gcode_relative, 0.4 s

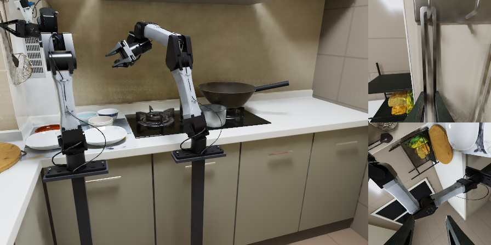R 265 68 355, -32 89 -33, -35 -44 -83, 49. L 386 468 493, 11 98 18, 99 -11 0, 17. Camera -940 131 467, 90 -29 -32, -30 -95 0

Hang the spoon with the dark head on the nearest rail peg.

T1 G91 G1 X0.0 Y0.0 Z0.0 A0.0 B0.0 C0.0 S50.1
T2 G91 G1 X-0.1 Y0.8 Z0.1 A0.1 B0.0 C0.3 S42.2
